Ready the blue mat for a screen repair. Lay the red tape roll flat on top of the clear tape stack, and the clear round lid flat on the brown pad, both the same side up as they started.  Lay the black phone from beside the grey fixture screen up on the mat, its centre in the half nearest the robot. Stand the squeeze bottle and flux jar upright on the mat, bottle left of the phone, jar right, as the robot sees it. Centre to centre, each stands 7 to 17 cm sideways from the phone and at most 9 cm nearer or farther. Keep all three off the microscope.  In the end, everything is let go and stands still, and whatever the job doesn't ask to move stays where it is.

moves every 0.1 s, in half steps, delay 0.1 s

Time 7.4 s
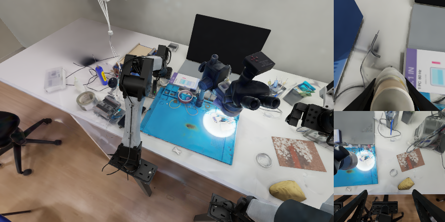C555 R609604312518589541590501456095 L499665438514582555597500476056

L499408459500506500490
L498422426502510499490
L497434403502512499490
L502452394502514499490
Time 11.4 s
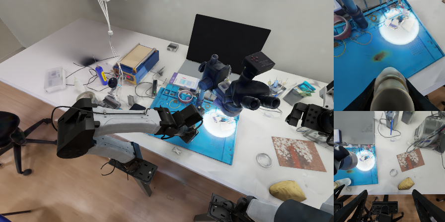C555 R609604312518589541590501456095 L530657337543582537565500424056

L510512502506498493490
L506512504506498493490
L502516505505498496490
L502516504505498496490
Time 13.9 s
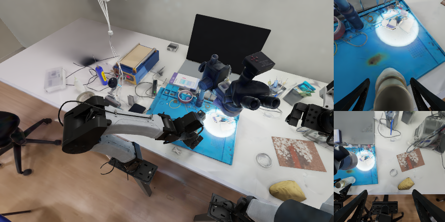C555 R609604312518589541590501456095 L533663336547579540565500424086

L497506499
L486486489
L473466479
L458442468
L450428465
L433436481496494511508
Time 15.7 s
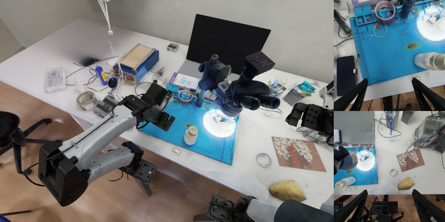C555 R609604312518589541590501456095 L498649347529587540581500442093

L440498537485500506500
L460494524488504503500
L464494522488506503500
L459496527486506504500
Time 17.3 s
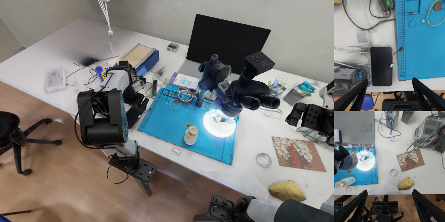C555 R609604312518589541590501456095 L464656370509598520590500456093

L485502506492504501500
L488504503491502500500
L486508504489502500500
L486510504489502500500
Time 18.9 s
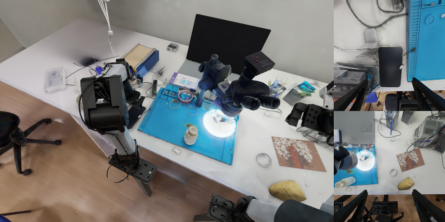C555 R609604312518589541590501456095 L458659374505599513589501455093

L505500496
L504500500
hold
hold
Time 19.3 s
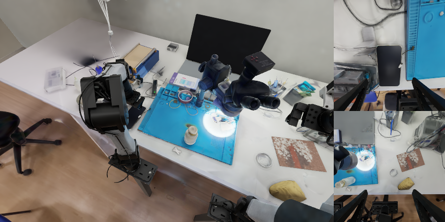C555 R609604312518589541590501456095 L459659374506599511589499454093

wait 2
L500518504
L501536508
L502558510
L505570507
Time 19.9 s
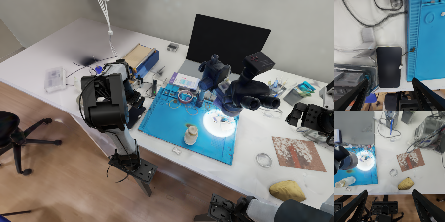C555 R609604312518589541590501456095 L459660374507599511589499454093

L504556505
L502546510
L503540512507498501500
L503542507
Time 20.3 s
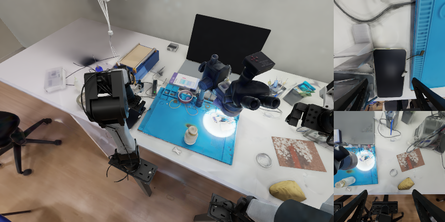C555 R609604312518589541590501456095 L459670375507599510589498454093

L505540502
L506532504
L506528504
L506528499
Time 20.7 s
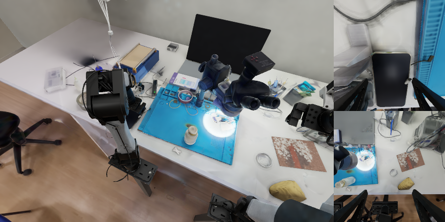C555 R609604312518589541590501456095 L459674376507599511589499454093

L505530498
L505530496
L505524496
L506518493
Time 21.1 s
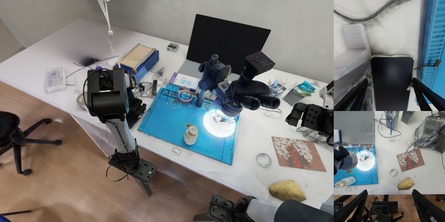C555 R609604312518589541590501456095 L459677377507599512589500454093

L506514493
L505512491
L505512491
L505512491
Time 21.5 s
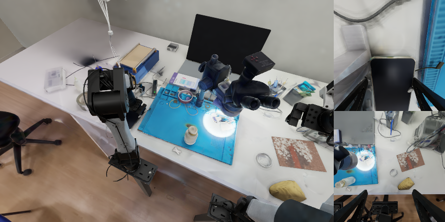C555 R609604312518589541590501456095 L459678377507599513589500454093

L505510491
L502506495
hold
hold
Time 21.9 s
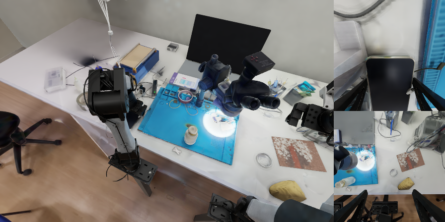C555 R609604312518589541590501456095 L460679376507599512589499455093

hold
L499500498498500501460
L499500498498500501460
L499500498498502501460
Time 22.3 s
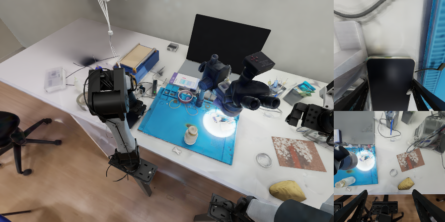C555 R609604312518589541590501456095 L460679376507599512589499455084

L499500498498502501460
L500500500498502501460
L500488500502500499490
L500476500
L507464497511494495490
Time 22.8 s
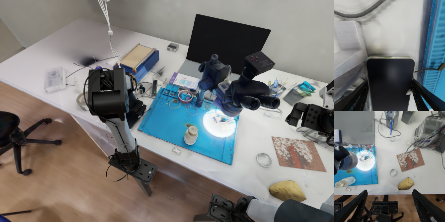C555 R609604312518589541590501456095 L460679376507599512589499455084

L516452493518488492490
L536440487522484490490
L551434486522482490490
L570436491518486492490
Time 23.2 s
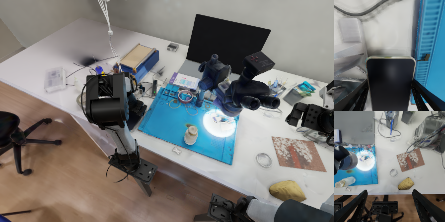C555 R609604312518589541590501456095 L462675373507598517591500459084

L579440492514488492490
L569450494508490494490
L568464490505490496490
L568472490504488498490
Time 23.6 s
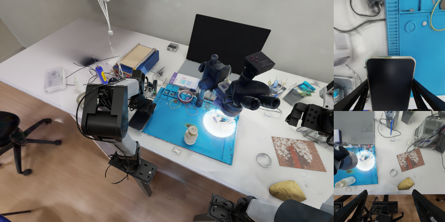C555 R609604312518589541590501456095 L475668371510597521591499460085

L578472494506490499490
L555470502509488500490
L555470506511488500490
L560472508511486500490
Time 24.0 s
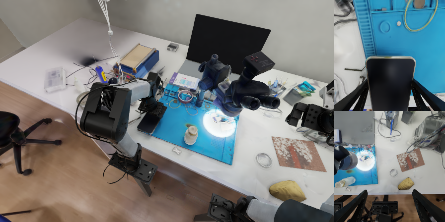C555 R609604312518589541590501456095 L488669366510598517591498459085

L576472508511488500490
L562472512510490498490
L561478510508488499490
L565482509506488499490
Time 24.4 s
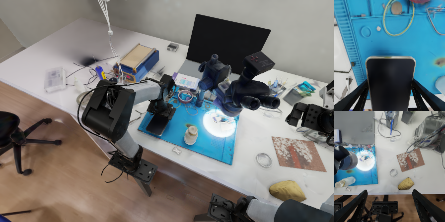C555 R609604312518589541590501456095 L498668364509598517591499459085

L577482506506490499490
L563480510507490497490
L548492514507488497490
L533504516510488498490
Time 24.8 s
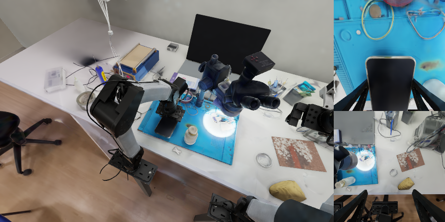C555 R609604312518589541590501456095 L509669361508598516591499459085

L532510519510492498490
L535508520511494495490
L527500521511494495490
L518500521511494495490
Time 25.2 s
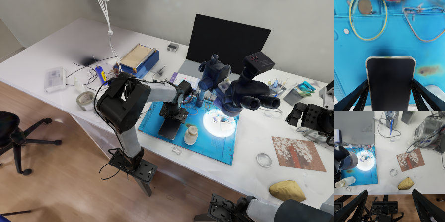C555 R609604312518589541590501456095 L513673361507599515592500462085

L513500520512496497490
L511504519512496497490
L507508516510498498490
L506510515508498499490
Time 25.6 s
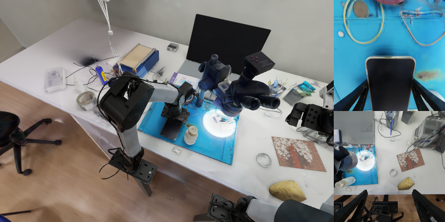C555 R609604312518589541590501456095 L514675362507598517593500463085

L507508516508498499490
L507502516509498496490
L506496515509498496490
L506496515509498496490
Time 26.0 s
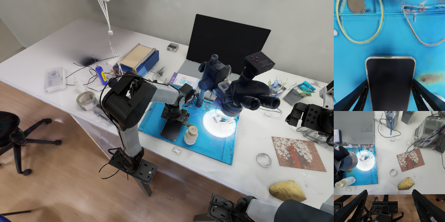C555 R609604312518589541590501456095 L514677362507598517593500463085

L506496515509498496490
L506496515509498496490
L506496515509498496490
L506496515507498497490
L506496515507498497490
L506496515507498497490
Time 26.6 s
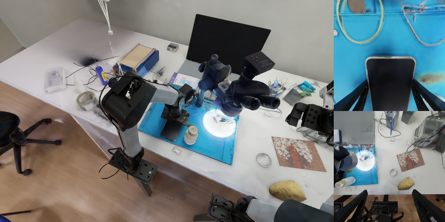C555 R609604312518589541590501456095 L514677362507598518593500463085

L506496515507498497490
L506496515505498498490
L506496515505498498490
L506496515505498498490
L506496515505498498490
L506496513505498498490
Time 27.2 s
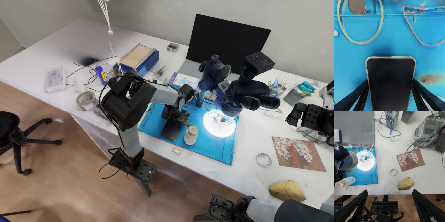C555 R609604312518589541590501456095 L515677362507598518593500463085

L505496511505500498514
L505496511505500498511
L507496510504500498510
L495500493
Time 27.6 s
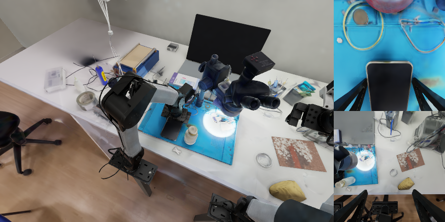C555 R609604312518589541590501456095 L516676365510597523593499464094

L488504481492502506500
L488504481492502506500
L490480482492502506500
L491458484493500503500
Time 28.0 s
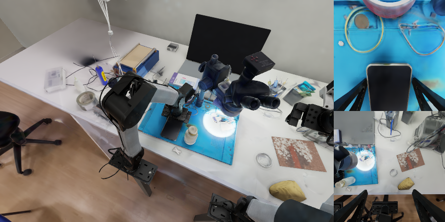C555 R609604312518589541590501456095 L516676365509597523593500464094

L495428504496502502492
L497406519501504497492
L500400550505508496471
L493406573507510497475
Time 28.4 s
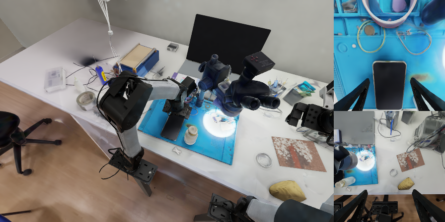C555 R609604312518589541590501456095 L517667368509597523593500464081

L493434579504514498469
L498464575498516501482
L502488565493518503490
L505500557491518504493
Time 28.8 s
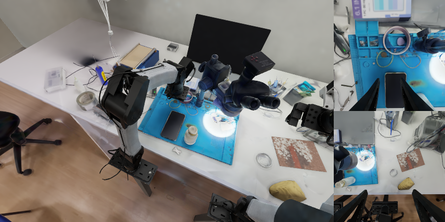C555 R609604312518589541590501456095 L517654382511595530593501463045

L508500553492516501493
L510502544494514501500
L509506535493514499500
L507506525493512499500
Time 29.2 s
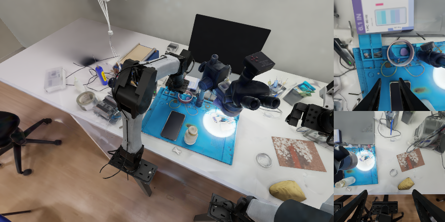C555 R609604312518589541590501456095 L518655394510596527591502458038

L506504513495510498500
L505502511495508498500
L506502508495506498500
L506504515497506497500
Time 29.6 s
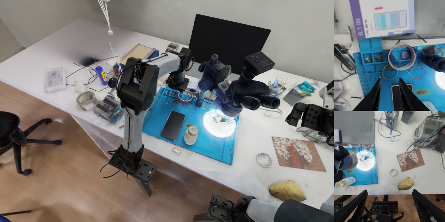C555 R609604312518589541590501456095 L518655397511596526589502455038

L505506515497506497500
L504506514495506498500
L507504516495506498500
L507502510497504497500
